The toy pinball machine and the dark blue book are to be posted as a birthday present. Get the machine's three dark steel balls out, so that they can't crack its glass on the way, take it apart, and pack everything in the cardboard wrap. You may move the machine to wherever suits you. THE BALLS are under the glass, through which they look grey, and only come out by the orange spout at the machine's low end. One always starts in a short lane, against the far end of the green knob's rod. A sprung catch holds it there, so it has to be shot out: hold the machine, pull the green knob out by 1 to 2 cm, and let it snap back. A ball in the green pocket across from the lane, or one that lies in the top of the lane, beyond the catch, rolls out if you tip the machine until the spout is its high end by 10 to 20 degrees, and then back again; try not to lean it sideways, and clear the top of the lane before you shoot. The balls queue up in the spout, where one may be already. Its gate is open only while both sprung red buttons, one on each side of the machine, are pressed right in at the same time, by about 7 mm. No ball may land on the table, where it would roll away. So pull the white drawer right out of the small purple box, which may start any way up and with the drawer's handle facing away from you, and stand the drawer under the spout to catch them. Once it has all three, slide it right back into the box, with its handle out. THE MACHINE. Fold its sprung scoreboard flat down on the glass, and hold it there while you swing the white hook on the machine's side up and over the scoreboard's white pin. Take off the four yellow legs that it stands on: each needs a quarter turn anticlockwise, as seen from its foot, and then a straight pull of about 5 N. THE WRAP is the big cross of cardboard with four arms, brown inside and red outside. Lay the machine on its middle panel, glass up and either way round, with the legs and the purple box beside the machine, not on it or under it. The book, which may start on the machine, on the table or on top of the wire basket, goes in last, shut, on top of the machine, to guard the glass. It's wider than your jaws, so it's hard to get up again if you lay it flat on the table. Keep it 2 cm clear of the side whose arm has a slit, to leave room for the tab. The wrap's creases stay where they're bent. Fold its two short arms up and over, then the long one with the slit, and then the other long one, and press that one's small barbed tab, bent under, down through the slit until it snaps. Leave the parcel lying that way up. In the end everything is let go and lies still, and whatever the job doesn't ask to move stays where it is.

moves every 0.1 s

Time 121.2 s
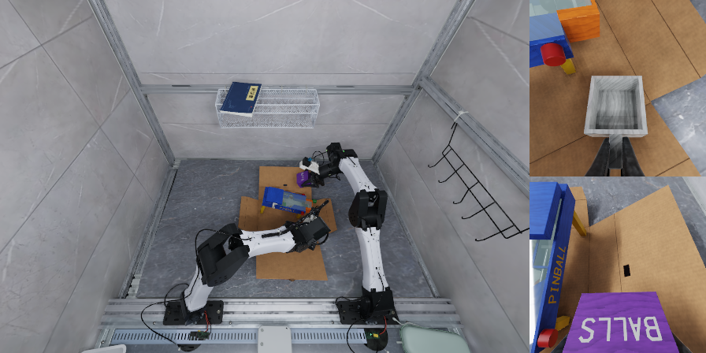C551 R542700408423564506510502600058 L543711346528581551588499453010

L499498503
L499499502
L499499502
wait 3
L501503506503497499492
L503507511505495498492
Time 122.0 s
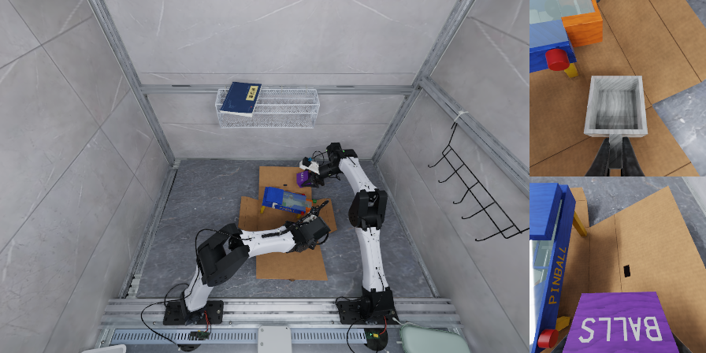C551 R542700407423564506510502600057 L543711347528580553589500453010

L505511515507494497492
L506513517507493496492
L506510519508492495492
L508506520509491494492
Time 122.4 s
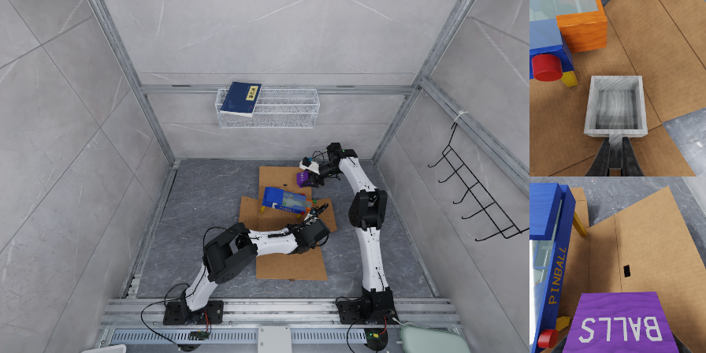C551 R542700407423564506510502600057 L544716352526576560591502458010

L508503521510490493492
L507501521511489493492
L507500521511489494492
L506501521511489494492
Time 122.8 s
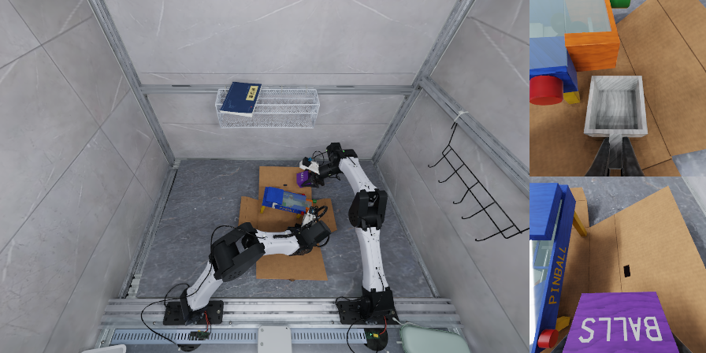C551 R542700407423563506510502600057 L546718357524568569594502466010

L506500522509489495492
L506500523507489496492
L505499523505489497492
L503499524504489497492
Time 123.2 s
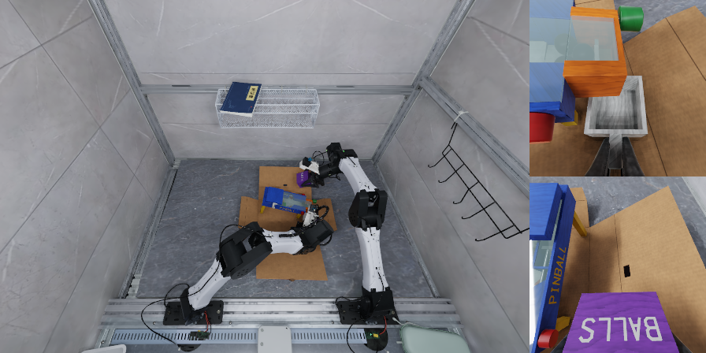C551 R542700407423563506510502600057 L548719363520562576596501473010

L502501522503490498492
L501503520502491499492
L500502513501494500492
L498501506500496500492
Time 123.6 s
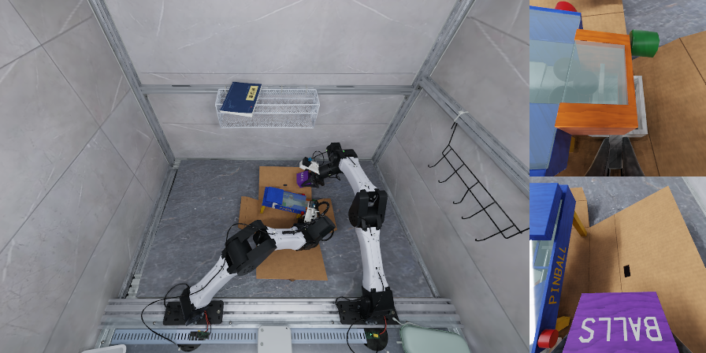C551 R542700407423563506510502600057 L549720370515559579598500481010

L498501502
L498501501
L498501501499498501518
L498501501499498501518
L498501501499498501514
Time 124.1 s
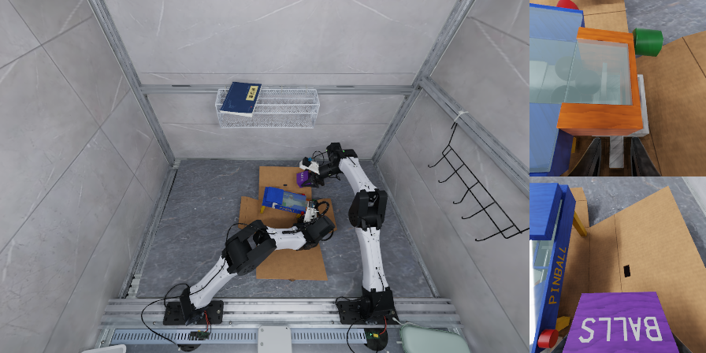C551 R542700407423563506510502600057 L549720370515559579598500482026

hold
hold
L501498501
L500494492500505499500
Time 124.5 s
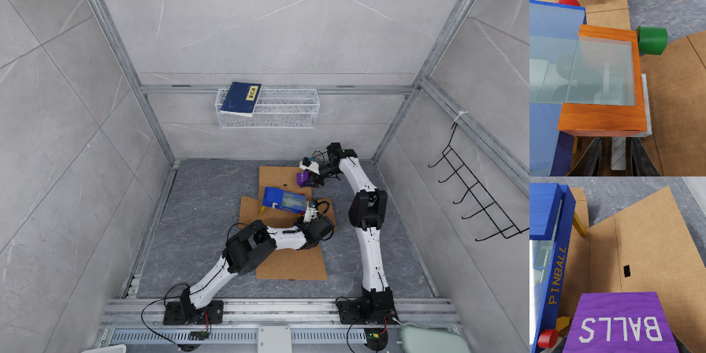C551 R542700407423563506510502600057 L548721370513560579599501483026

L499491483500510499500
L497488475500515500500
L498479470499519501500
R502505497 L495474475499518504500
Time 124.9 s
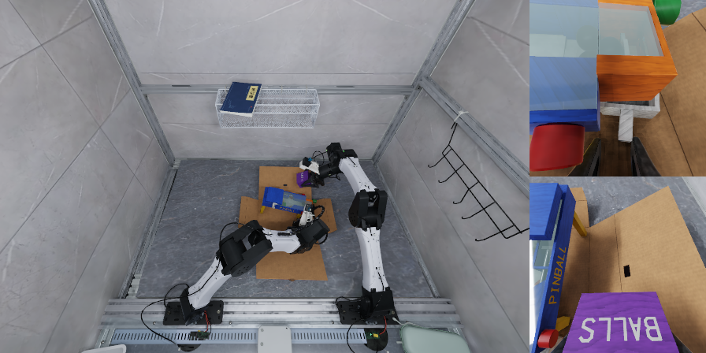C551 R542700407423564506510502600057 L543722365517562577597505475026

R503510493502500500490 L494470480499516506500
R503506494 L499471487500512504500
R503493498508500501490 L496473489500510505500
R503482505512500501490 L492478489499509507500
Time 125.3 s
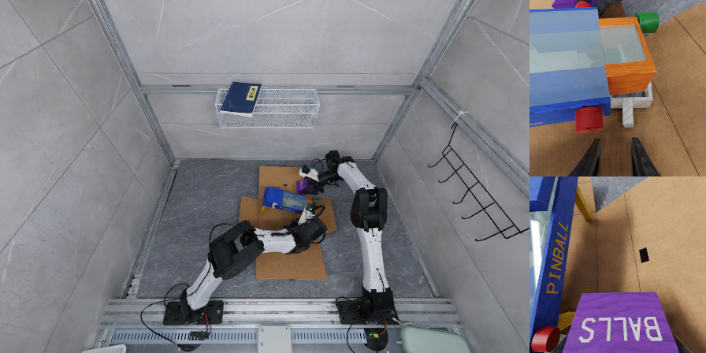C551 R542709403423564502510509599057 L542716363520562576594509468026

R503483502512500501490 L489481489498509508500
R502484504510500501490 L492483489498507505500
R501486505508500501490 L496482492498506503500
R501485507507500501490 L498483494499505501500
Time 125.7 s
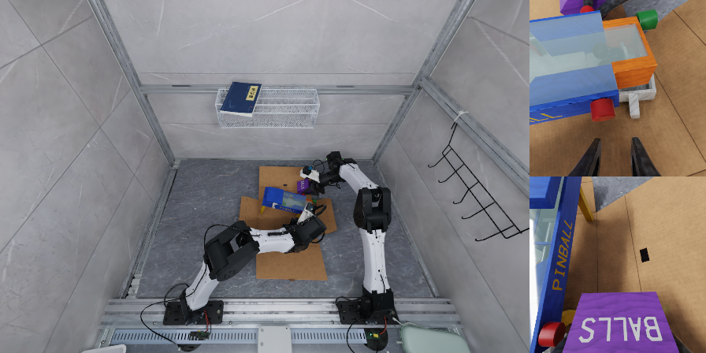C551 R543708402423564506510503599057 L539714361518565574592516463026

R501485505506500501490 L500481496499505500500
R501486504505500500490 L502477498500504498500
R501486503505500500490 L503473500500504497500
R501485503505500500490 L504470501500504497500
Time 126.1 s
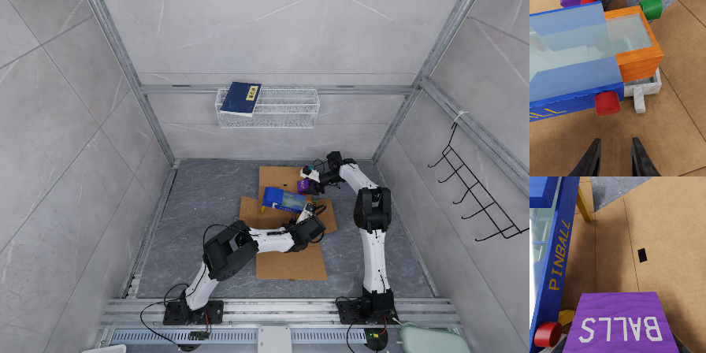C551 R543708403423564506510503599057 L537714361516567573591519462026

R501485503505500500490 L506471501501504496500
R501485503505500500490 L507472500501504495500
R501484503505500500490 L506476498501504495500
R501484503504500500490 L506477498501504495500
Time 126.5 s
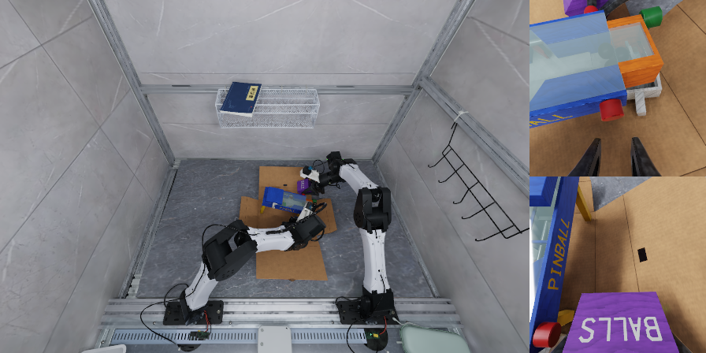C551 R543709403423564506510503599057 L538713361517567573590519462026

R501484503504500500490 L506477498501503495500
R501484503504500500490 L506477498501503495500
R501484503504500500490 L506477498501503495500
R501484503504500500490 L506477498501503495500
R500484503504500500490 L506477498501503495500
R500486503504500500490 L506479499501503495500
R501491502 L505484499501503497500
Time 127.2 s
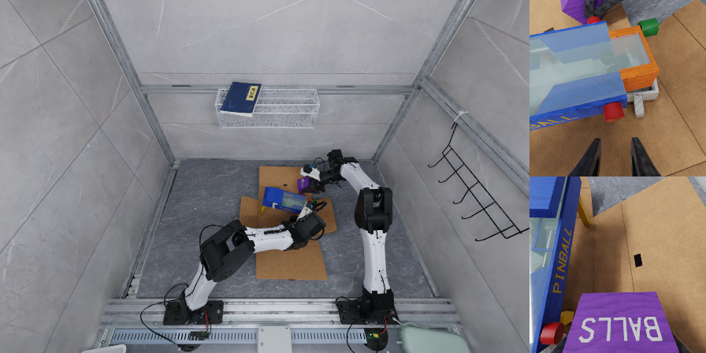C551 R543705403423563508510499599057 L538710361518566573591517461026

R501497500 L505487499501503497500
L505487499501502497500
L505487499501502497500
L505487499501502497500
L505487499501502497500
L505487499501502497500
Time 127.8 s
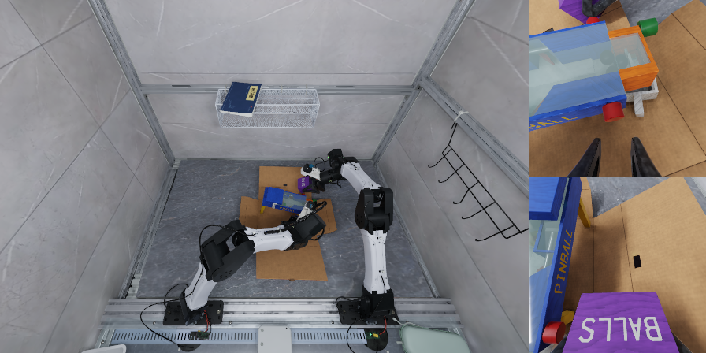C551 R543704404423563509510499599057 L538710361518566573590518461026

L505487499501502497500
L505488499501502497500
R500502500 L504490499500502497500
R500503500 L503494499
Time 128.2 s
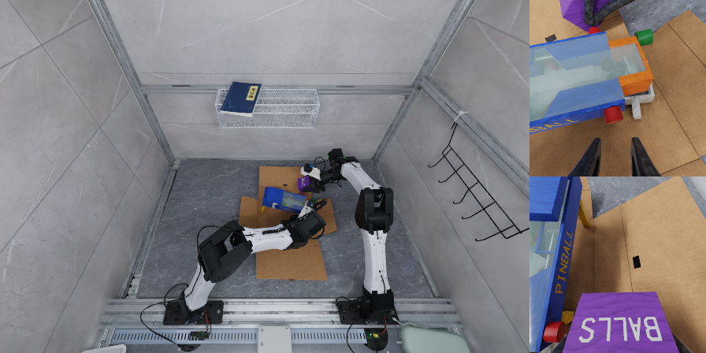C551 R543704404423563509510498599058 L539707361520566573590516460026

R500503500 L502498499
R500502500
R500502500
R500502500
R500503500
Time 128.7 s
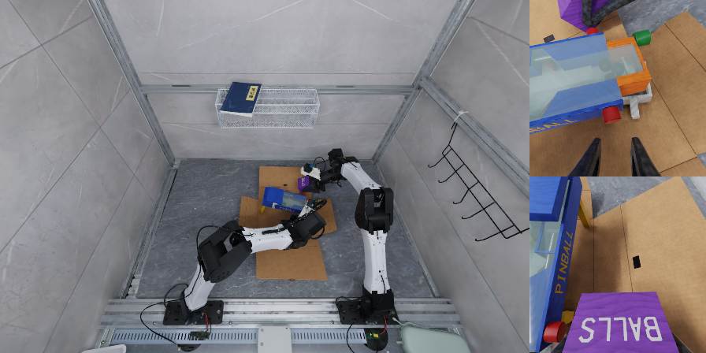C551 R543704404423563509510498599058 L539707361521566572590515460026

R500502500 L501499500500500500474
R500502500 L501499500501500500474
R500502500 L501498500501500500491
R500502500 L500499500
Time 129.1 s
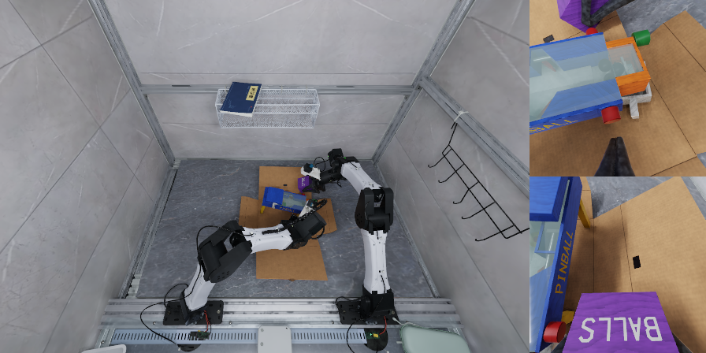C551 R543704404423563509510498599058 L539707361521566572590515459000

R500503500
R500502500
R499505498 L501498503500500499500
R499509497 L501497507500501497500
R498508493 L502497511
R498504491 L503497516
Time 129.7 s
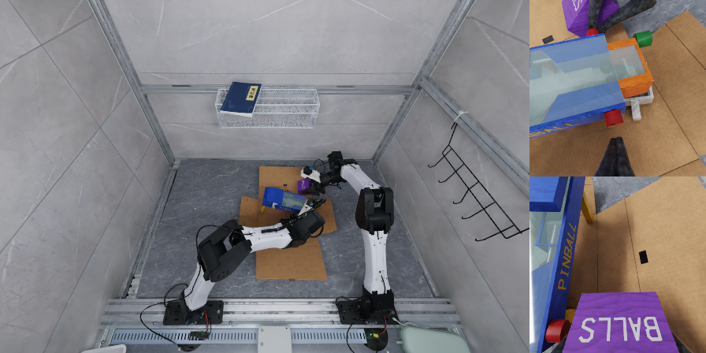C551 R543707401423563507510501599058 L539707362522566572590515459000

R497499489 L505497518
R496496490 L507498518
R496498493 L505503514
R497501496 L503507511
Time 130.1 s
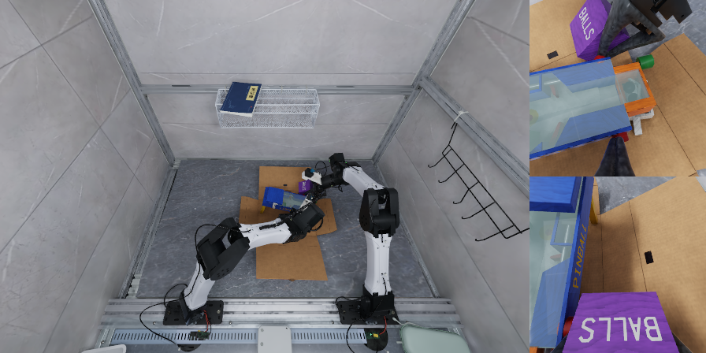C551 R544706399423563510510496599058 L540703366525565572590512458000

R496503497 L501513507
R497504495496500500490 L501515505
R497505495496500500490 L501515505
R497505494496500499490 L501515505
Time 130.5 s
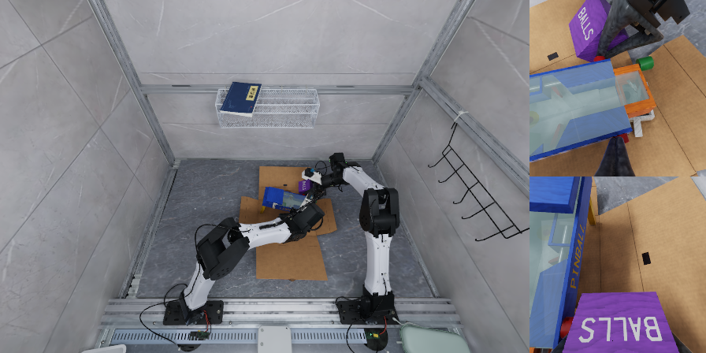C551 R544705400423563511510495599058 L540703366525565572590512458000

R497505495496500499490 L501515505
R497505494496500500490 L501515505
R497505494496500500490 L501515505
R497505494496500500490 L500514503
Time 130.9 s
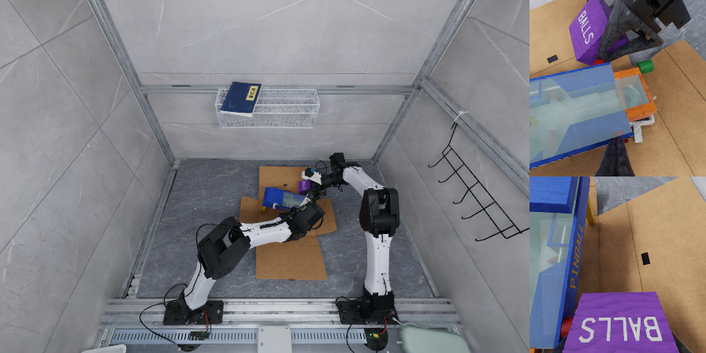C551 R544705400423563512510494599058 L541703368525563573590511459000

R497502500495500499490 L497514492499500503500
R498499506495500499490 L494514482498500504500
R500497513495500499490 L492514473498499504500
R500504515494500500490 L488514467498499504500
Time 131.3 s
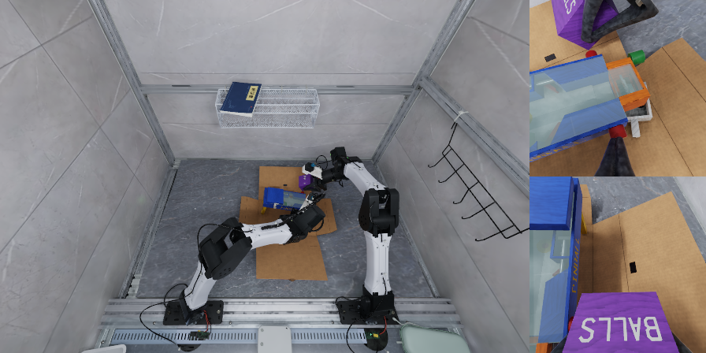C551 R543699403423562514510491599058 L541704367525563574590512459000

R501517508492500499490 L489519471497499502530
R500523500491499499490 L493515482499498499530
R499522496492499499490 L500507495501497493519
R499518499495499500490 L505505500501498490500
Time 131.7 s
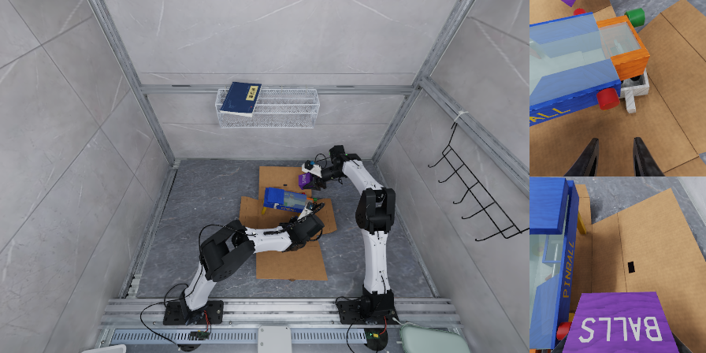C551 R543699404423563511510496599058 L540712361525565571590512458030

R499517500496499500490 L505508501500498490500
R499516501497500500490 L504510497499499493500
R499516502 L502513497498499494500
R499517502 L502512497498499494500
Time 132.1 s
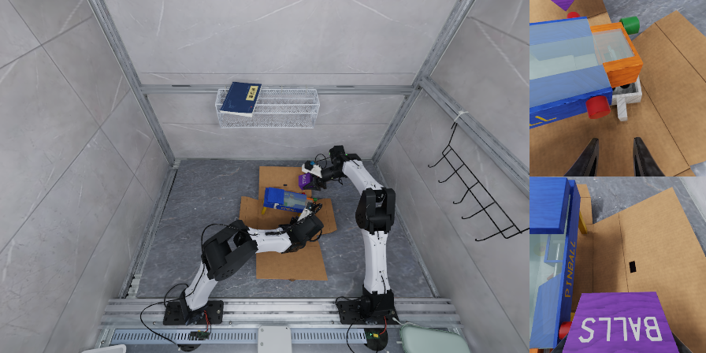C551 R543699404423563510510496599058 L543713362529563572591506458030

R499516502 L502512497497500494500
R499516502 L501513497497500494500
R499517502 L502513497497500494500
R499517502 L501512497498500495500
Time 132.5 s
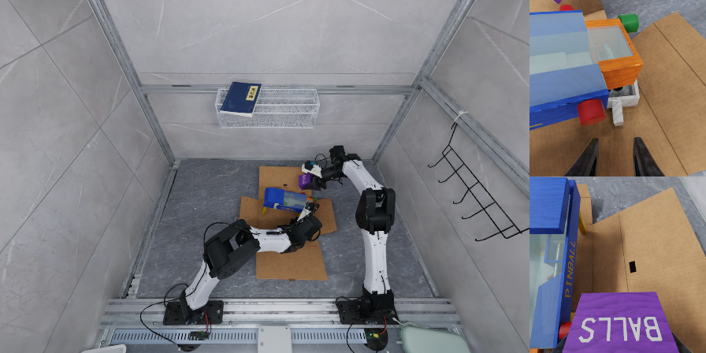C551 R543699404423563510510496599058 L544715363533562571591500458030

R499516502 L500509496498500497500
R499516502 L499507495
R499516502 L498505494
R499516502 L497505494
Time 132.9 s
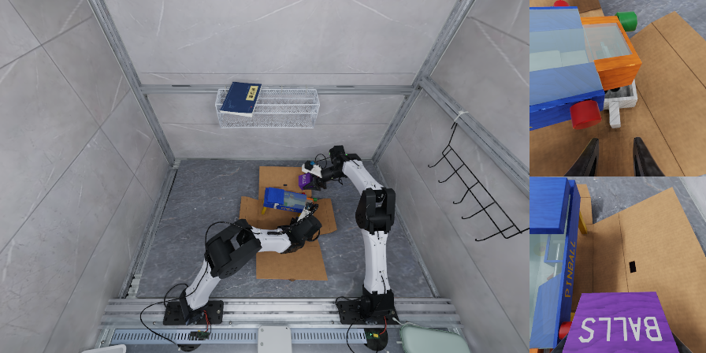C551 R543699404423563510510496599058 L545716363534561571591498458030

R499516502 L497505494
R499516502 L497505494
R499514502 L496505494
R499507502 L497505494
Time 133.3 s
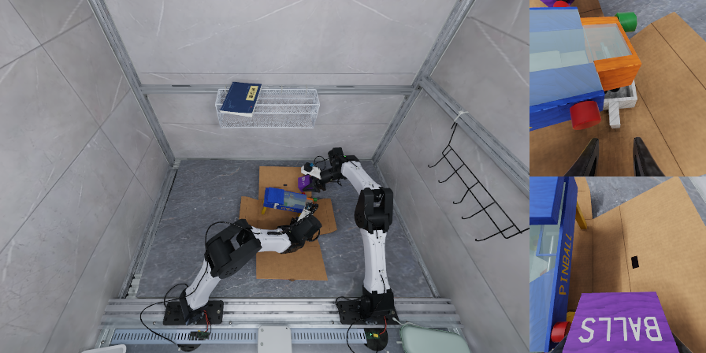C551 R543703404423564509510499599058 L545716363534561571591498458030

R499501502 L497505494
L497505494
L496505494
L496505494
L497505495
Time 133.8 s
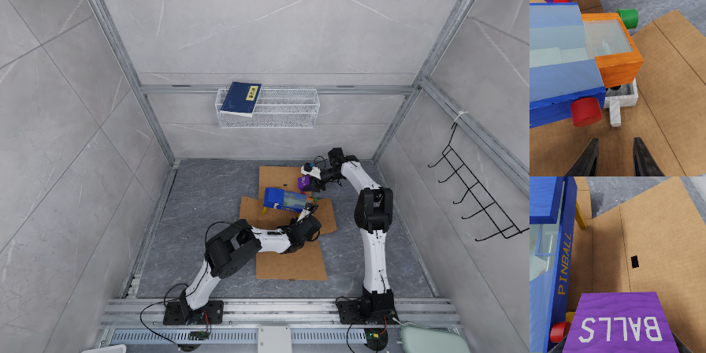C551 R543703404423563509510499599058 L544717363534562571591498458030

L498503495
L498503495
L498503495
L498503495
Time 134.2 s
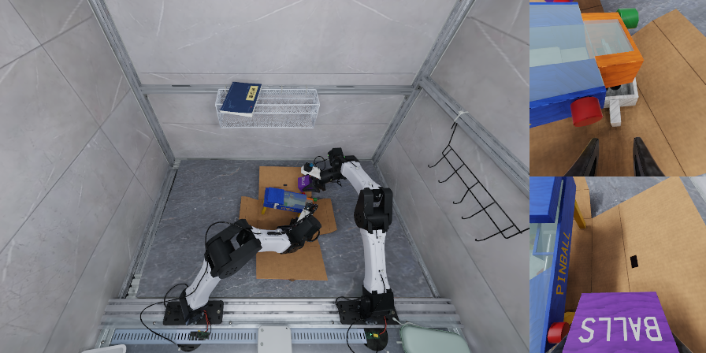C551 R543704405423563509510498599058 L544717363534562571591498458030

L498503495
L498502496
L499500497
L500498499
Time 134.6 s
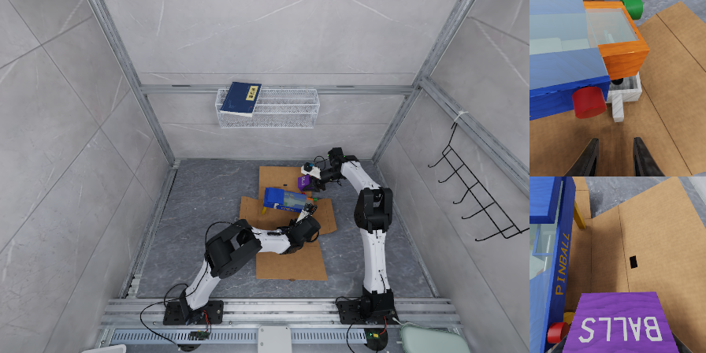C551 R543704405423563509510498599058 L543718362533563570591498459030

L500498499
L500498499
L500497499
L500498499
L503499505500497499500
L506501511499494500500
L506500511500495500500
L506500513500494501500
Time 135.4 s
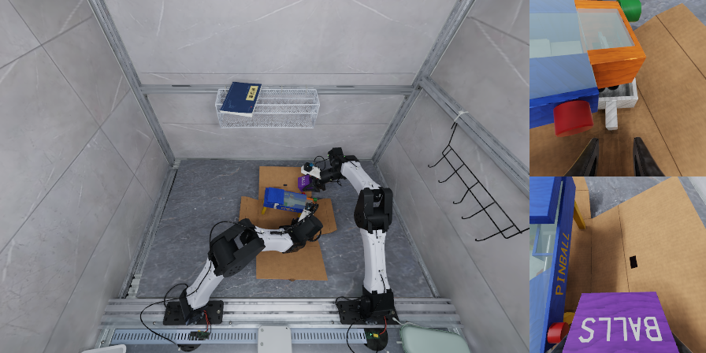C551 R543704405423563509510498599058 L546719363533563570592496461030

L501500512500494502500
L502500514500494502500
L499499512501495502500
L497500511501496502500
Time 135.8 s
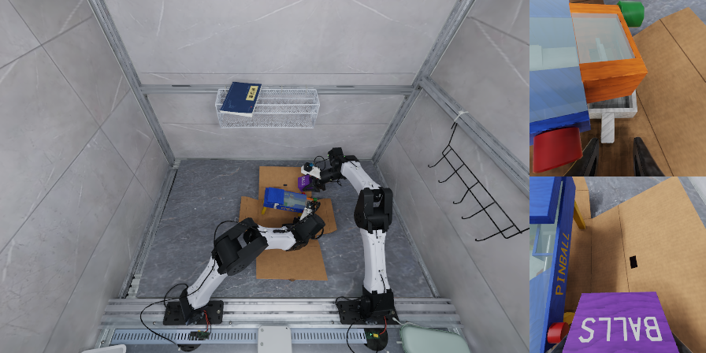C551 R543704405423563509510498599058 L547720366531563571593495464030

L498501510501497502500
L500502512501497502500
L501502512501497502500
L501500511501498502500
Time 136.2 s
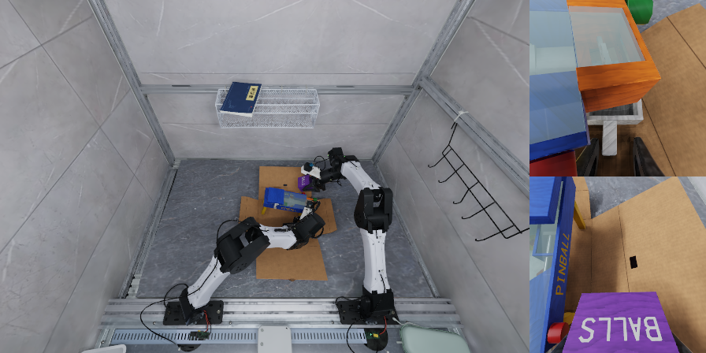C551 R543704405423563509510498599058 L548722368530563571593496465030

L499498508
L498498506
L498498505
L499498505
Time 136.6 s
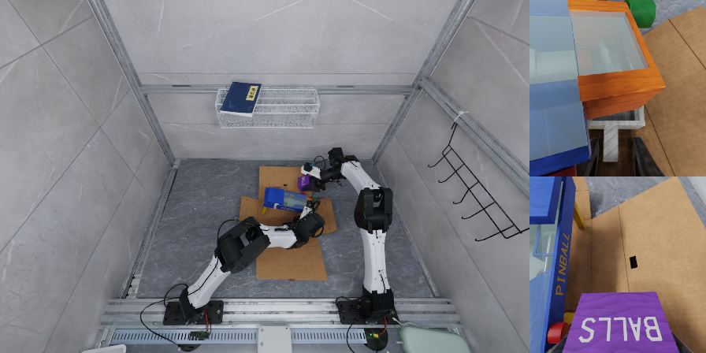C551 R543704405423563509510498599058 L548722369530563572594496465030

L499498505
L498498504
L498498503
L498498503
L498498503
L498498503
L498498503
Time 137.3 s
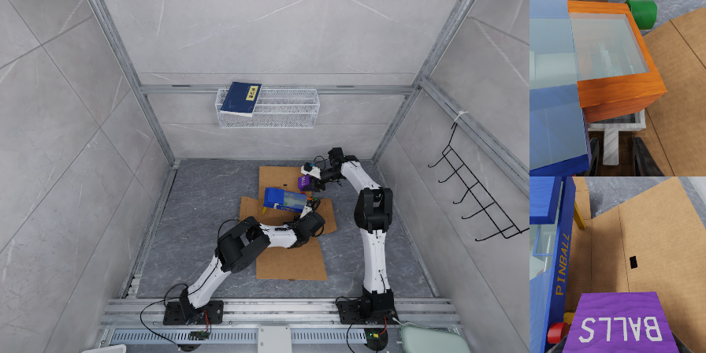C551 R543704405423563509510498599058 L548722369529563572594496465030

L498498503
L499498502
hold
hold
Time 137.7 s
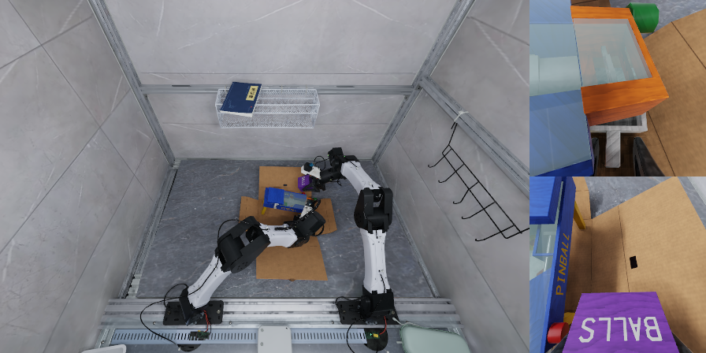C551 R543704405423563509510498599058 L548722369528564572594497466030

hold
L499499501501499500471
L499499501501499500471
L500500501500500500490
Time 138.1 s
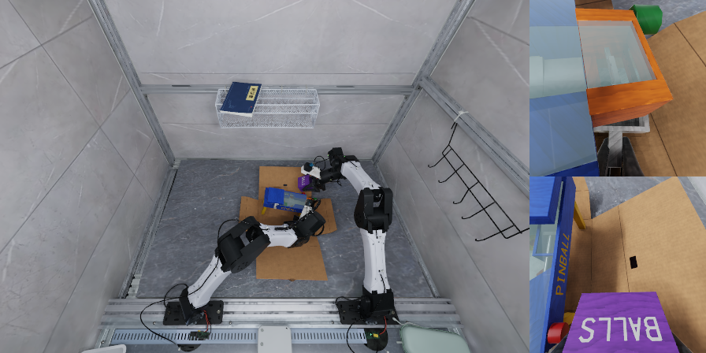C551 R543704405423563509510498599058 L547721370527563572594497467009

L501500500500500500492
L501500500500500500492
L501500500500500500492
hold
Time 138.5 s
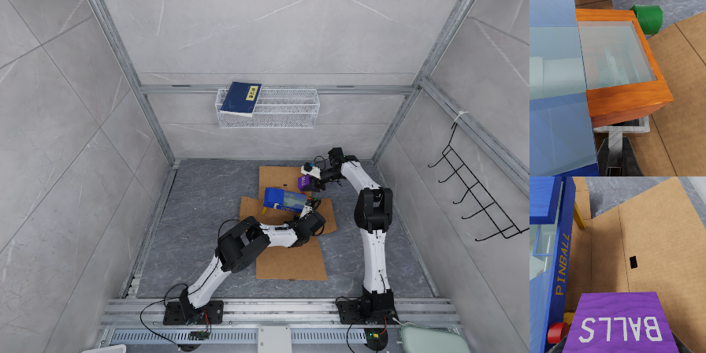C551 R543704405423563509510498599058 L547722370527563572594498467009

hold
L502497494499498500492
L504493488499496500492
L506493482498493500492
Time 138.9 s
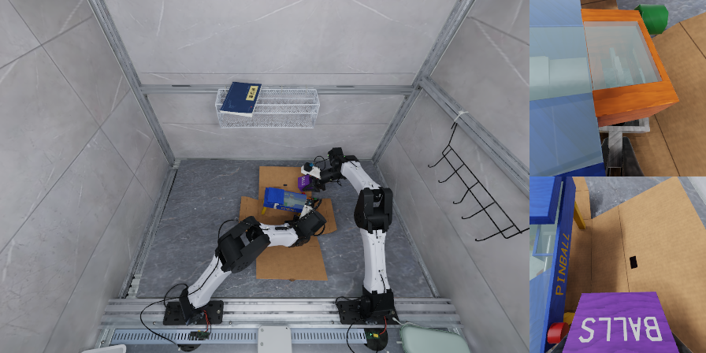C551 R543704405423563509510498599058 L547721370524564573595499469009

L508493477498491499492
L507493473496494499492
L502495472493497500492
L496495474491501502492
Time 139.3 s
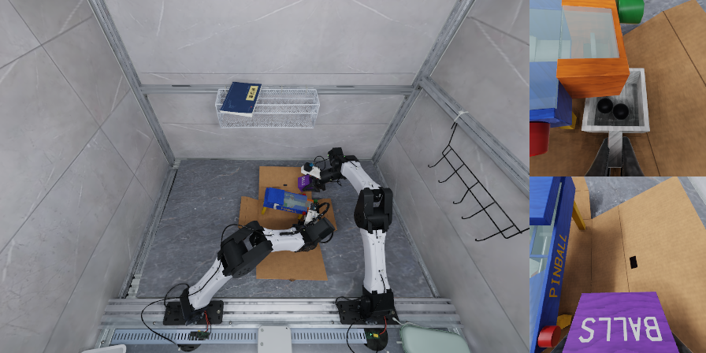C551 R543704405423563509510498599058 L549720363521566572596499473009

L494489476490504502492
L494485473488508502492
L495482469486510501492
L496478468486510500492
